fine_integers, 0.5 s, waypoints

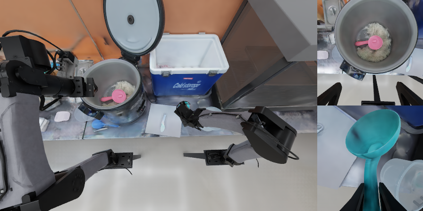R 247 -151 168, 39 -21 -90, 31 -89 34, 25. L 278 358 494, 47 2 -88, 2 -100 -1, 92. Camera 30 67 882, 40 -2 -92, -3 -100 1
24680,-15085,16764,27526,5462,4988,2525,27850,35762,49426,-30309,-184,-7610,9186

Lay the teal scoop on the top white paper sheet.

23170,-7805,9983,26143,388,9645,1416,27839,35750,49443,-30311,-181,-7618,9200
